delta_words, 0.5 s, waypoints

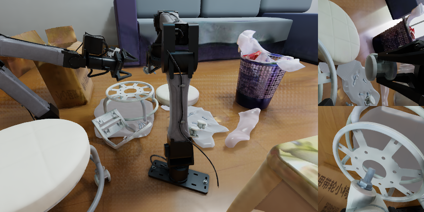R -45 237 774, -40 85 34, 20 44 -87, 40. L -126 225 749, 83 27 48, 44 -85 -29, 89. Camera 488, 0 50 86, 100 0 0

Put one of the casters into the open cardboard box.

R right 0 tipaway 0 close 15 L right 3 down 13 away 1 tipleft 1 close 1
